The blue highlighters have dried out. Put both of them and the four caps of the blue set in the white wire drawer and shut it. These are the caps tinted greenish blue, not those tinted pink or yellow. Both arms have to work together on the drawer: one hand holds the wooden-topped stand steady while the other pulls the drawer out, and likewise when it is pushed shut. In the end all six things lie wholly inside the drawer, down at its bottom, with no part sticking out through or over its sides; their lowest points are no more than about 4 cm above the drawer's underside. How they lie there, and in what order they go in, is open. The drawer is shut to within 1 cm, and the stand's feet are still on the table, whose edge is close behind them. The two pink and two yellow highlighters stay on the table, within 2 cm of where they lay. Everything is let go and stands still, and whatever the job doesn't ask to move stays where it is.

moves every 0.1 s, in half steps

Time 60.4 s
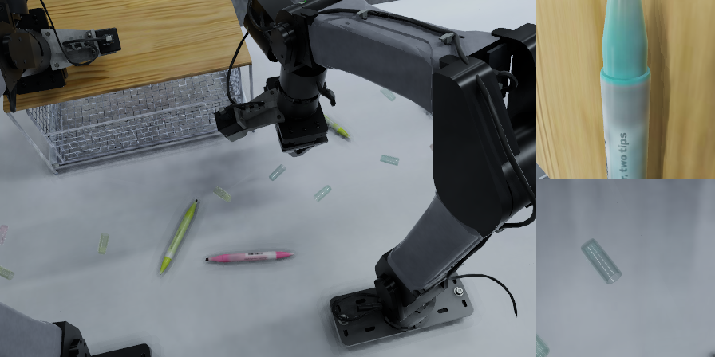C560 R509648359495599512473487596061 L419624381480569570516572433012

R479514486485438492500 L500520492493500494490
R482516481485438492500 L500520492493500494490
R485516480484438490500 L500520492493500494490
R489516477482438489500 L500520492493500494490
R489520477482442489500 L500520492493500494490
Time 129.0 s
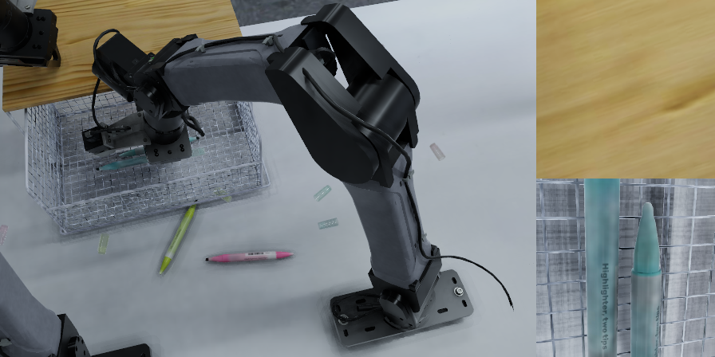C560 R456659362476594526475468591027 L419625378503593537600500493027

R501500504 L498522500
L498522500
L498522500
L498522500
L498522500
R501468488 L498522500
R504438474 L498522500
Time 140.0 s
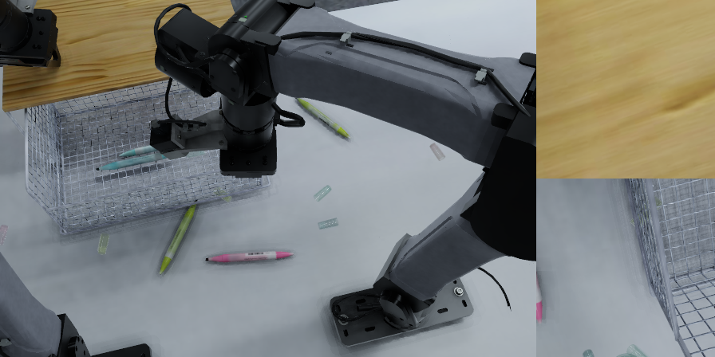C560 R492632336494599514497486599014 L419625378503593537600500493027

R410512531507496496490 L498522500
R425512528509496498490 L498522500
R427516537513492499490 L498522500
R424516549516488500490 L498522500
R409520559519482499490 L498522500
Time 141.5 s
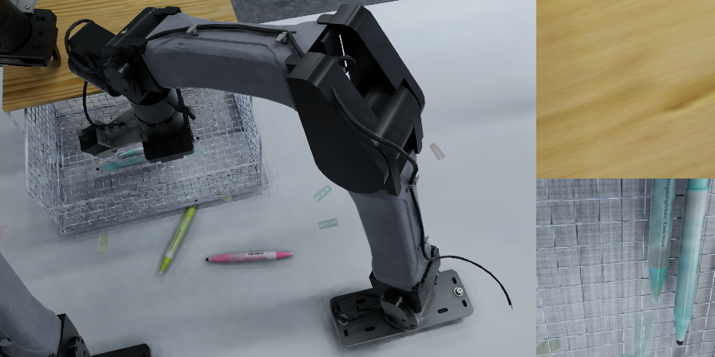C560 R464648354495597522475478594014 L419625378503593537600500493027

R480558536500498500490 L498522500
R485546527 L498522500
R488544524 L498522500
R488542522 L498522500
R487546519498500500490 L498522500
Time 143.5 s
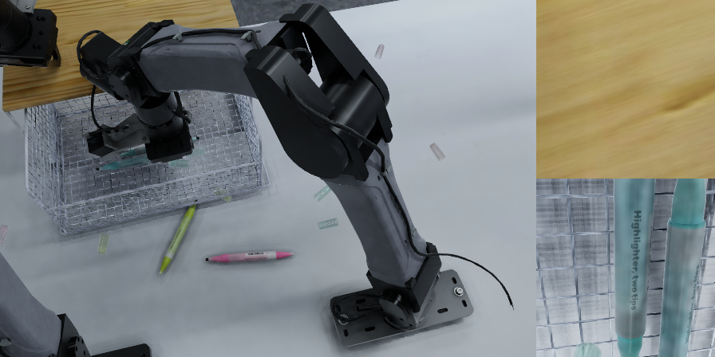C560 R462659360496598519474481595027 L419625378503593537600500493027

L498522500
L498522500
L498522500
R504470484502500499500 L498522500
R507442471506500500500 L498522500
R513410458510500502500 L498522500
R520380447512502503500 L498522500
R540360442514502503500 L498522500
R562362444512504501500 L498522500
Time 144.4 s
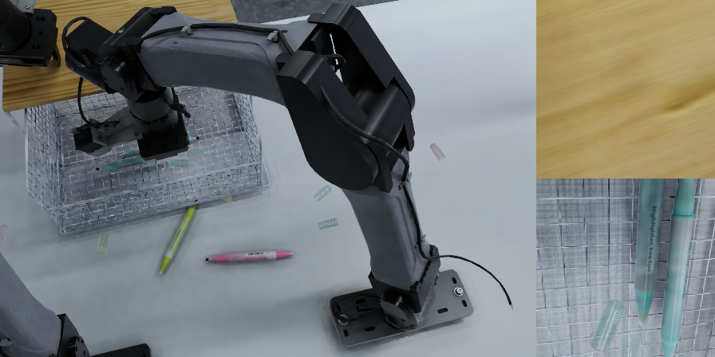C560 R462646354492597522473477593027 L419625378503593537600500493027

R598374455509506496500 L498522500
R624388459506506493500 L498522500
R633416464503506488533 L498522500
R632440468502504486533 L498522500
R626456476502502486518 L498522500
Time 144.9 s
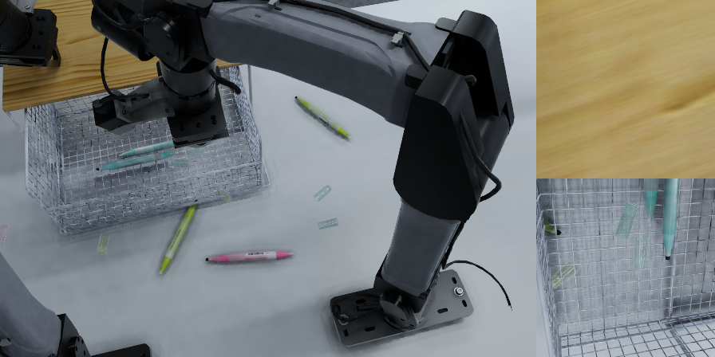C560 R477626349489596525476473593059 L419625378503593537600500493027

R598474480502500486500 L498522500
R596480481498492485500 L498522500
R601484483496486484500 L498522500
R616486482492482483500 L498522500
R595486477493484488500 L498522500
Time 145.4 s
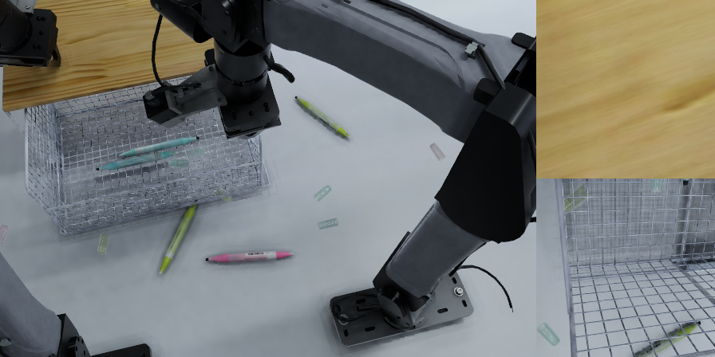C560 R494622350493597524472475593059 L419625378503593537600500493027

R589496473490480489500 L498522500
R590512471486476488500 L498522500
R606522473485476486500 L498522500
R582514471488478491500 L498522500
R568528470487474493500 L498522500
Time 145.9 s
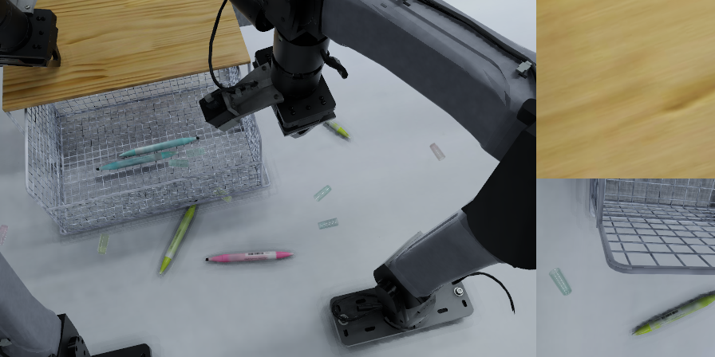C560 R509624350496598519463481591059 L419625378503593537600500493027

R559548470485470492500 L498522500
R567566472482468491500 L498522500
R546546481489474495500 L498522500
R529548485492472500500 L498522500
R520558487494470500500 L498522500
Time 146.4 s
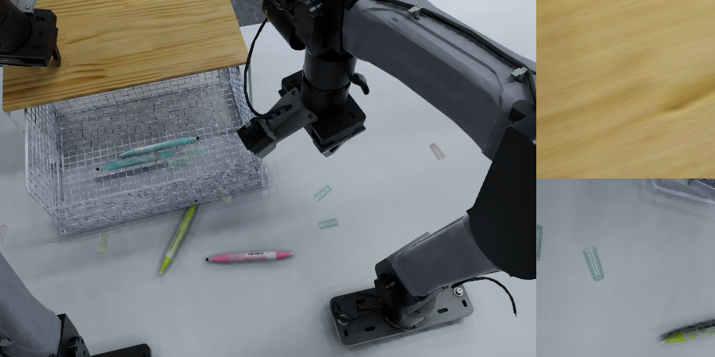C560 R518635348500600508450493586059 L419625378503593537600500493027

R527578484488468499500 L498522500
R519558488492474500500 L498522500
R515560491492476500500 L498522500
R513572491490474499500 L498522500
R516584486486476497500 L498522500
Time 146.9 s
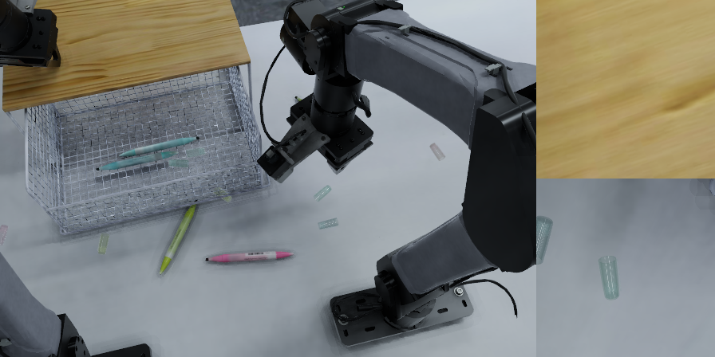C560 R522648348501600502438499579059 L419625378503593537600500493027

R514584487490482498500 L498522500
R506574491496488501500 L498522500
R502566490500494502500 L498522500
R502548492 L498522500
R502540490 L498522500
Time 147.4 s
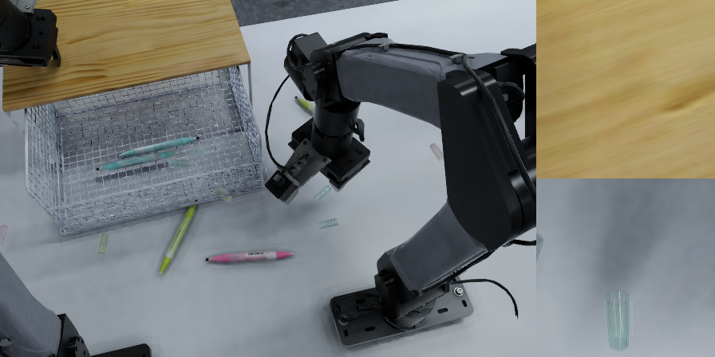C560 R523660348501600500434501575059 L419625378503593537600500493027

R502534490 L498522500
R504536484 L498522500
R507534481 L498522500
R507530481 L498522500
R507528479 L498522500
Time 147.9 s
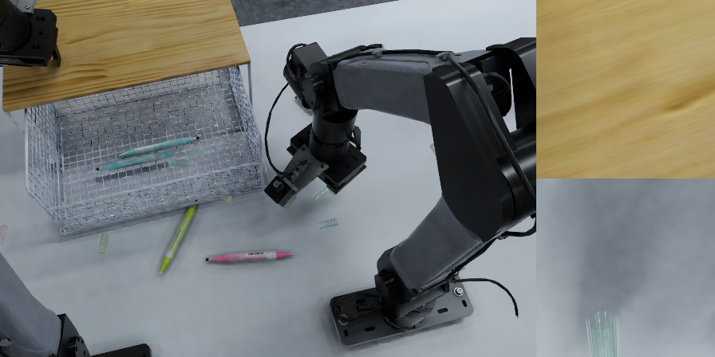C560 R523665349500600502434499575059 L419625378503593537600500493027

R507526479494498499500 L498522500
R507528479494498499500 L498522500
R508522477494500499500 L498522500
R508516477494500499500 L498522500
R508512477492500498500 L498522500
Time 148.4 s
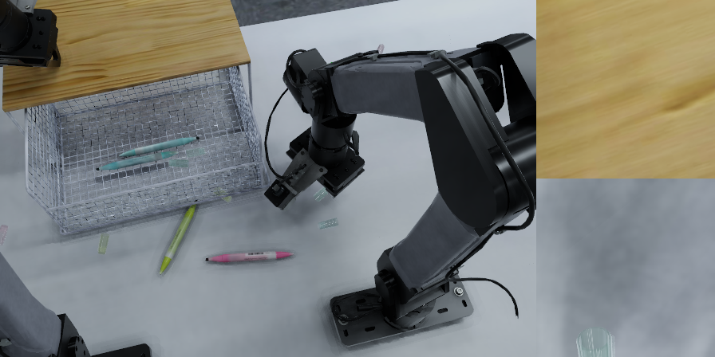C560 R523668349500600502433498575059 L419625378503593537600500493027

R508510475492500498500 L498522500
R508510475492500498500 L498522500
R508508475492500498500 L498522500
R507506479494500499500 L498522500
R506502485 L498522500
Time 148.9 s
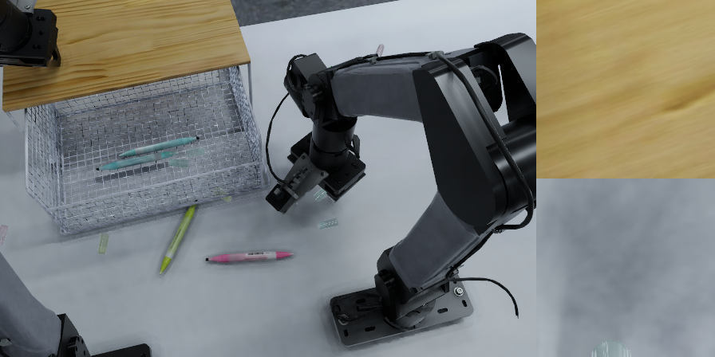C560 R524669347501600500433501575059 L419625378503593537600500493027

R505500489 L498522500
R502498492 L498522500
R501496496 L498522500
R500494498 L498522500
R500496498 L498522500
R501496496 L498522500
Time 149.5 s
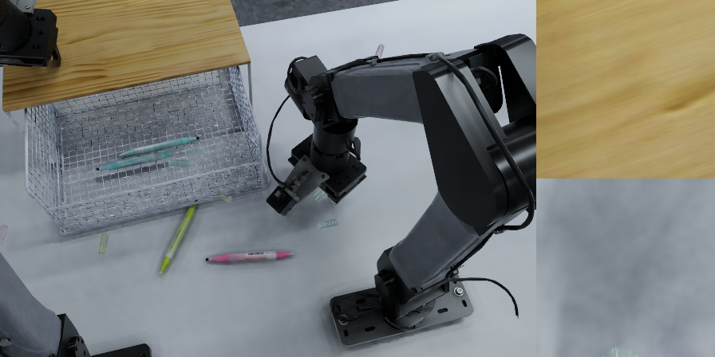C560 R524669346501600499433501575059 L419625378503593537600500493027

R501496496 L498522500
R501498496 L498522500
L498522500
L498522500
L498522500
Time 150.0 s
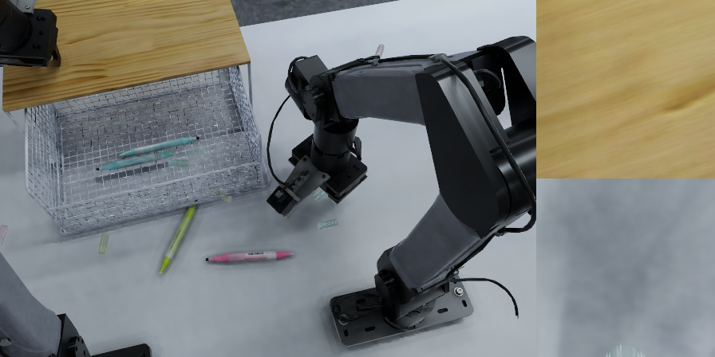C560 R524669346501600499433501575059 L419625378503593537600500493027

L498522500
R500500500500500500460 L498522500
R500500500500500500460 L498522500
R500500500500500500460 L498522500
R500500500500500500480 L498522500
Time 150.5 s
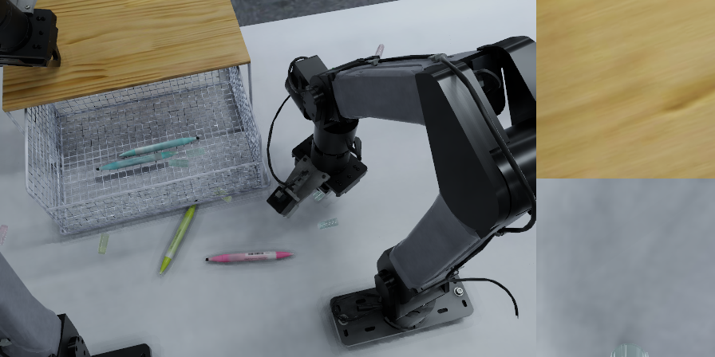C560 R524669346501600499433501575012 L419625378503593537600500493027

R500500500500500500490 L498522500
R500500500500500500490 L498522500
R500500500500500500490 L498522500
L498522500
L498522500
L498522500
L498522500
L498522500
L498522500
L498522500
L498522500
R486472484505510503490 L498522500
R472442466511520507490 L498522500
R456410445516528508490 L498522500
R449396431516534510490 L498522500
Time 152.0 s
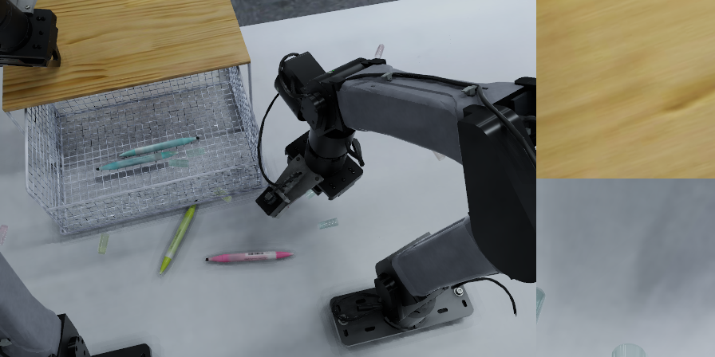C560 R519659341496600507437492577012 L419625378503593537600500493027

R440396435515540508490 L498522500
R432392452515546506490 L498522500
R428410484514544503490 L498522500
R433430505513542499490 L498522500
R435448521509536496490 L498522500
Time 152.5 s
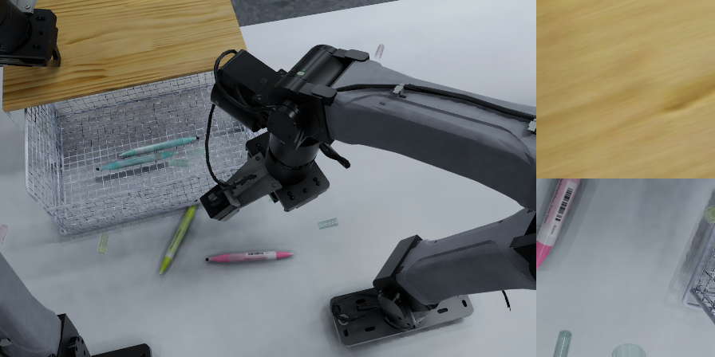C560 R503642331491599513450484585012 L419625378503593537600500493027

R453468521508528494490 L498522500
R445470529509524496490 L498522500
R437472536511520497490 L498522500
R417470543513518497490 L498522500
R434478539513516499490 L498522500
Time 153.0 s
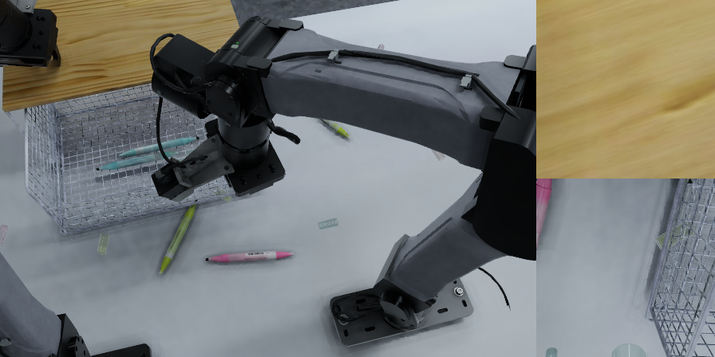C560 R491637334495599514459485590012 L419625378503593537600500493027

R434484541513516499490 L498522500
R431488544513516499490 L498522500
R412490552515516500490 L498522500
R429494544514512502490 L498522500
R432502547516512502490 L498522500
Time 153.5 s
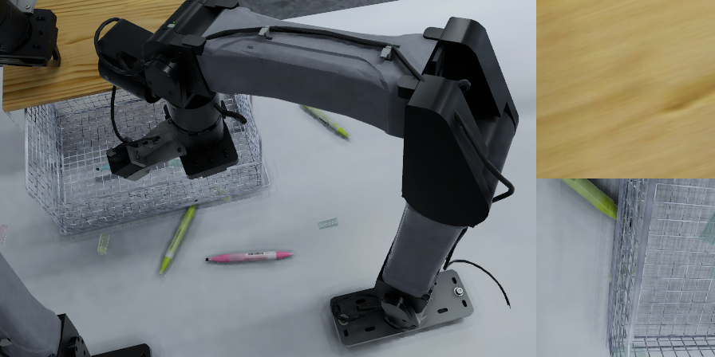C560 R479635339496599516465484592012 L419625378503593537600500493027

R429508550516514504490 L498522500
R410512560517514504490 L498522500
R427512552517512504490 L498522500
R428522556517512506490 L498522500
R426530562518512509490 L498522500
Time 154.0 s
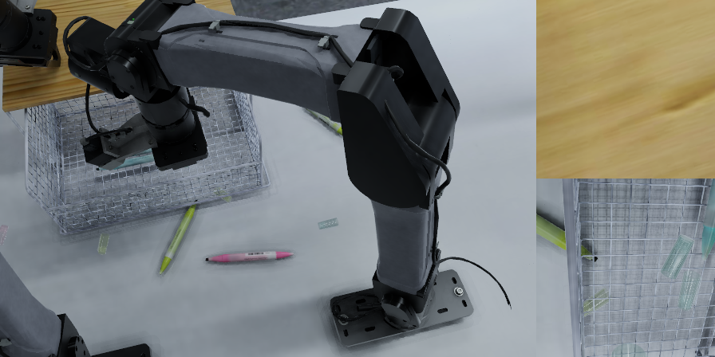C560 R470639345498598517470483594012 L419625378503593537600500493027

R424530563518510511490 L498522500
R436548566516510508490 L498522500
R448554567515508508490 L498522500
R456542561515506508490 L498522500
R459542562512506509490 L498522500
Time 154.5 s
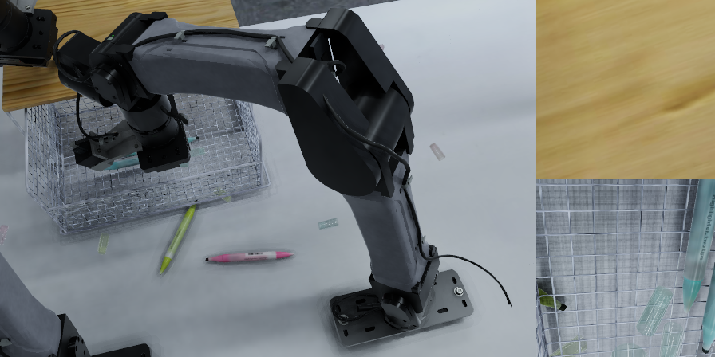C560 R463648349499598517472483595012 L419625378503593537600500493027

R464538559512504509490 L498522500
R467540558511502507490 L498522500
R468542552509500506490 L498522500
R471534542509500504490 L498522500
R471528540509500506490 L498522500
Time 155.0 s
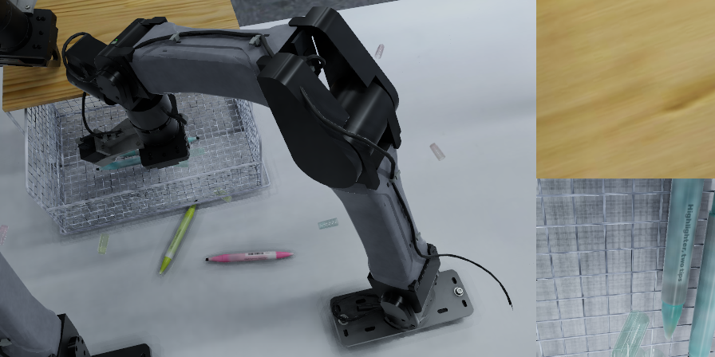C560 R462653354499598518474482595012 L419625378503593537600500493027

R472526538509500506490 L498522500
R474528539507500506490 L498522500
R476530539507500504490 L498522500
R474528537507498506490 L498522500
R473524534507498506490 L498522500
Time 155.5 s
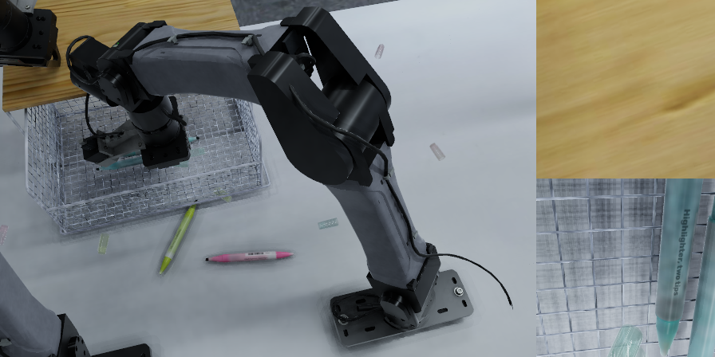C560 R462656356499598518474483595012 L419625378503593537600500493027

R473522534505498505490 L498522500
R473520532505498505517 L498522500
R474516530504498507517 L498522500
R472512528506500508514 L498522500
R472510528506500508500 L498522500
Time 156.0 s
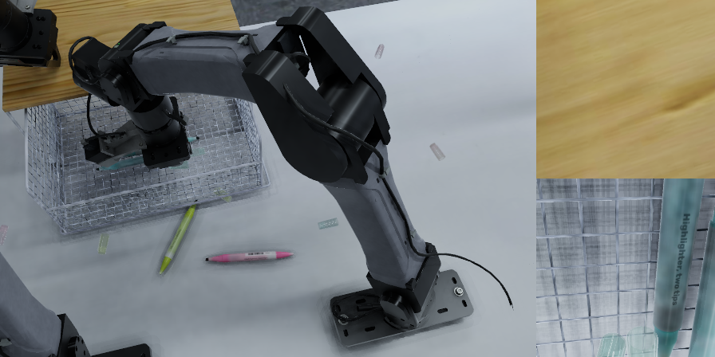C560 R462658356500599516474484595027 L419625378503593537600500493027

R472508528506500508500 L498522500
R472508528506500508500 L498522500
R478508523507500506500 L498522500
R486506515505498503500 L498522500
R492502508 L498522500
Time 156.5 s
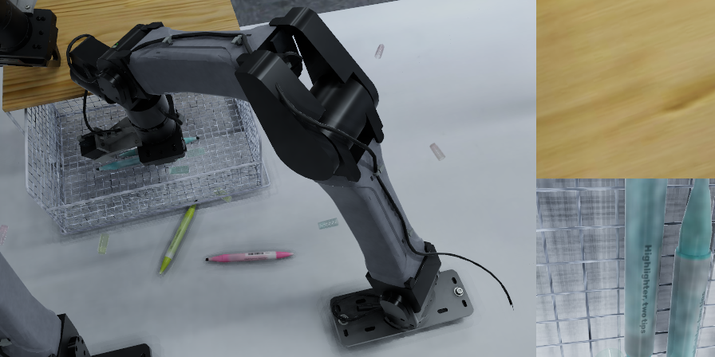C560 R459659359497598518474482595027 L419625378503593537600500493027

R497500505 L498522500
R499498504 L498522500
L498522500
L498522500
L498522500
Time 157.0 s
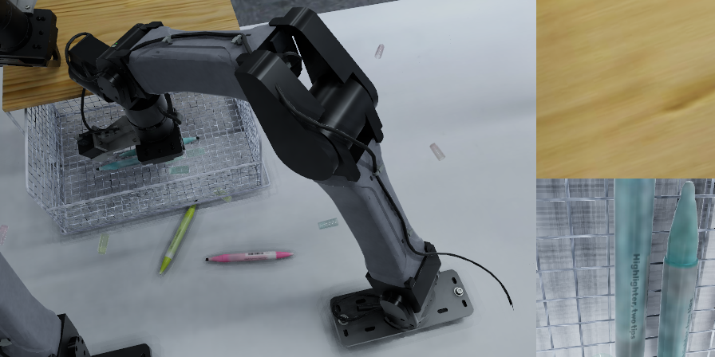C560 R458659360496598519474481595027 L419625378503593537600500493027

R504502499 L498522500
L498522500
L498522500
L498522500
R506474485502502500500 L498522500
R509446473506502501500 L498522500
R512416460510502502500 L498522500
R519386451512502503500 L498522500
R527366443511502505500 L498522500
R540362442511504505500 L498522500
R563386446506506501517 L498522500
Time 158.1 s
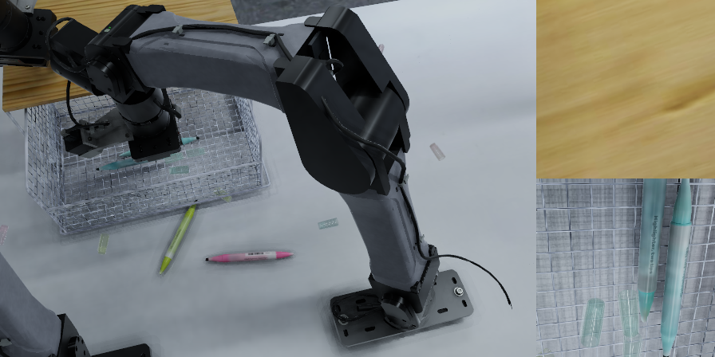C560 R460643353493597523473476593031 L419625378503593537600500493027

R582412447502506499517 L498522500
R588436446499506496509 L498522500
R596468438494504492500 L498522500
R595486434492504492500 L498522500
R594496429489504493500 L498522500
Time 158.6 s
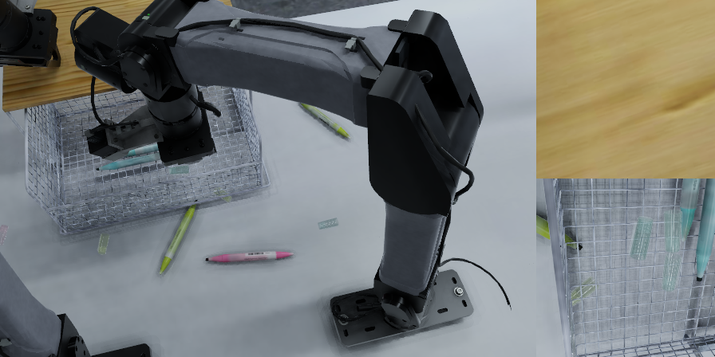C560 R474635345496597522473477594043 L419625378503593537600500493027

R591496428489504495500 L498522500
R589494428488504499500 L498522500
R587496425488504499500 L498522500
R589504428485504500500 L498522500
R592510431484504498500 L498522500
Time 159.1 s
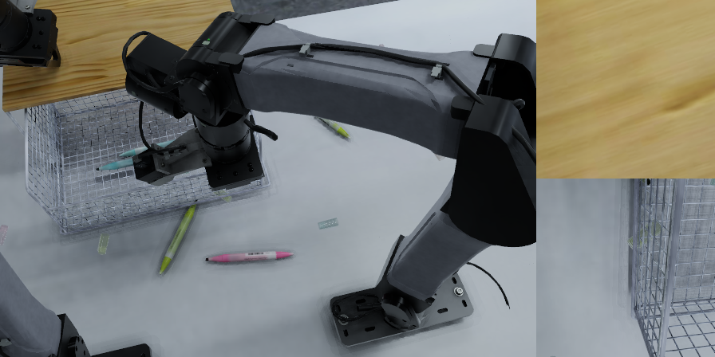C560 R490636335498598519473481595043 L419625378503593537600500493027

R593516435484502498500 L498522500
R594522448482502497500 L498522500
R597526459482502499500 L498522500
R598530465482502499500 L498522500
R594536472484498500500 L498522500
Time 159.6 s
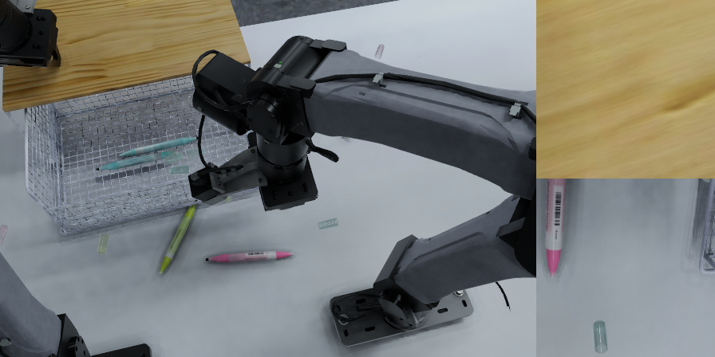C560 R507641330501599512477489597043 L419625378503593537600500493027

R584536478484494500500 L498522500
R572536485485494500500 L498522500
R553530487487492503500 L498522500
R538526487490490506500 L498522500
R527520490492490506500 L498522500
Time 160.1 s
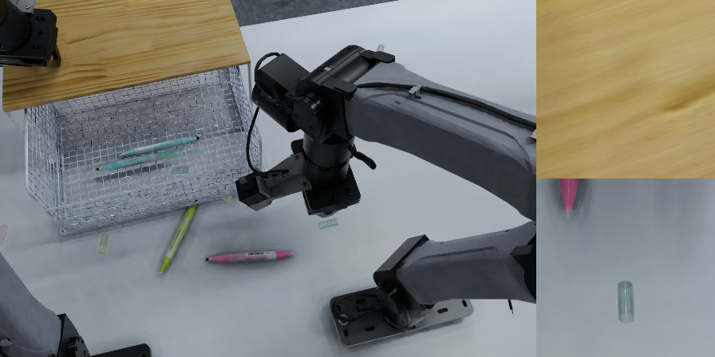C560 R521647330504600504478497597043 L419625378503593537600500493027

R520518493494492507500 L498522500
R517516492494494507500 L498522500
R515516491494494507500 L498522500
R513514489494494507500 L498522500
R511514488494496507500 L498522500
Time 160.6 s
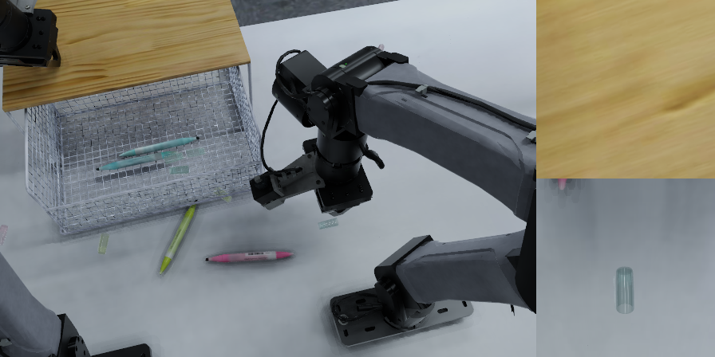C560 R525650332504600502476499597043 L419625378503593537600500493027

R511514488494496507500 L498522500
R509512488494496507500 L498522500
R504510484494496507500 L498522500
R500508484494496507500 L498522500
R499506481495498505500 L498522500
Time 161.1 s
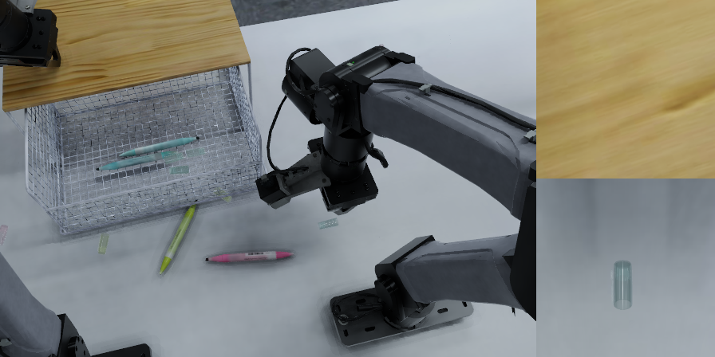C560 R526650332503600501475500597043 L419625378503593537600500493027

R499506481495500505500 L498522500
R499506481497500505500 L498522500
R499506481495500505500 L498522500
R500504484 L498522500
R498500491 L498522500
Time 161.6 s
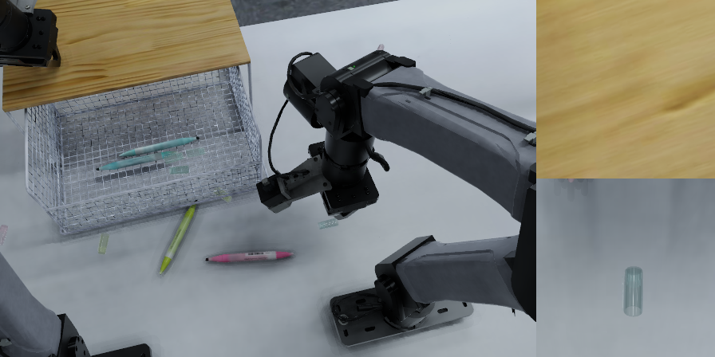C560 R526651331502600499475501597043 L419625378503593537600500493027

R500498494 L498522500
R501500496 L498522500
L498522500
L498522500
L498522500
L498522500
R500522502 L498522500
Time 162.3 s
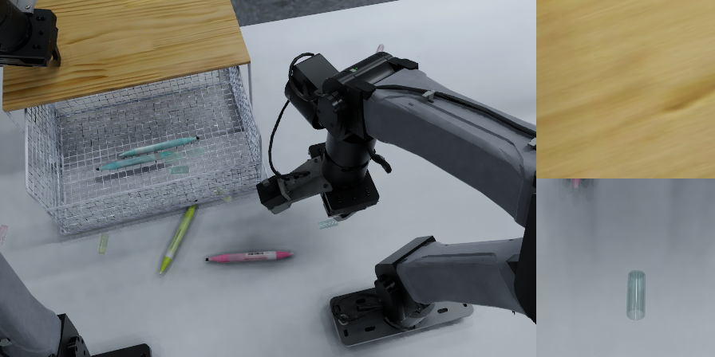C560 R526652330501600499475501597043 L419625378503593537600500493027

R495546505 L498522500
R492562508 L498522500
R488560515 L498522500
R484550521505500503500 L498522500
R484536523507500504500 L498522500
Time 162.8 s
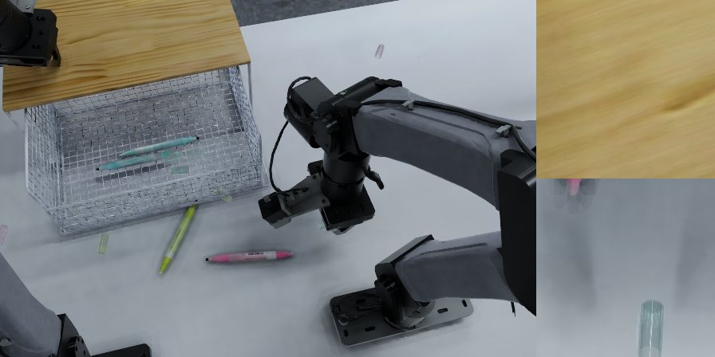C560 R526662329502600497475504597043 L419625378503593537600500493027

R487530519507500504500 L498522500
R488528515505500503500 L498522500
R491528512 L498522500
R491526510 L498522500
R493524511 L498522500
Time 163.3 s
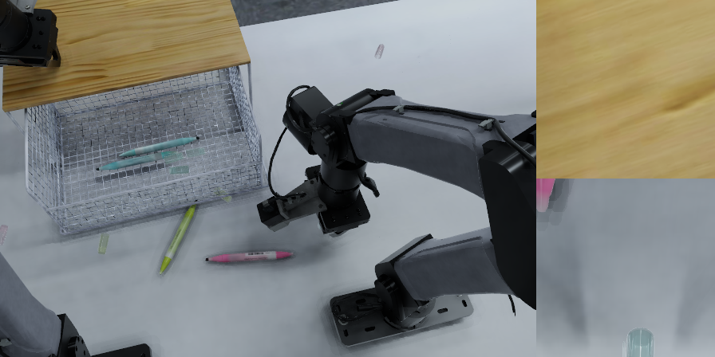C560 R526666330501600498475502597043 L419625378503593537600500493027

R494522509 L498522500
R494522509 L498522500
R494516509 L498522500
R494512509 L498522500
R494508507 L498522500
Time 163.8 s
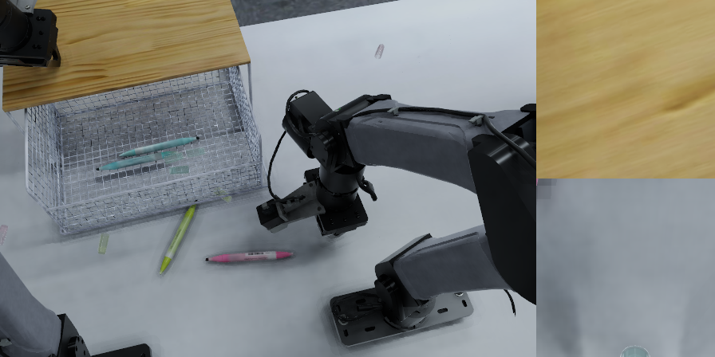C560 R525668331501600499475501597043 L419625378503593537600500493027

R497506505 L498522500
R497506503 L498522500
R497506503 L498522500
R497506503 L498522500
R497502503 L498522500
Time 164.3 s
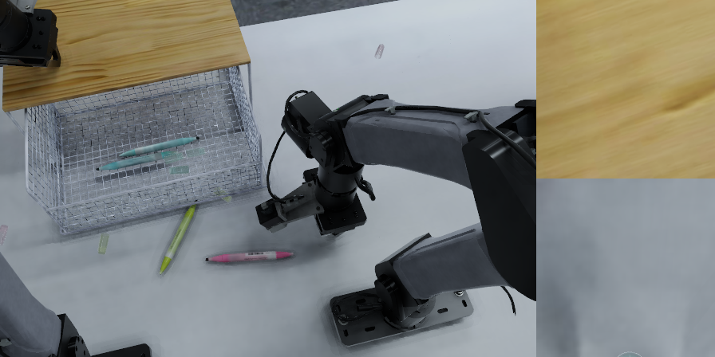C560 R525669331501600499475501597043 L419625378503593537600500493027

L498522500
L498522500
L498522500
R500502500 L498522500
R500504500 L498522500
L498522500
L498522500
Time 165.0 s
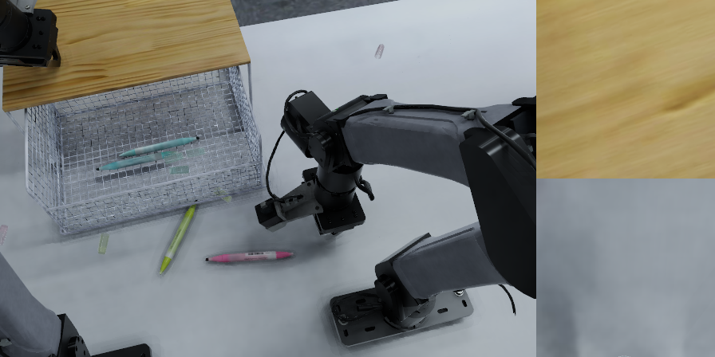C560 R525670332500600499475501597043 L419625378503593537600500493027

R500502498500500498460 L498522500
R501502496500500498460 L498522500
R503502497500500498478 L498522500
R502502499500502498487 L498522500
R502502499500500498487 L498522500
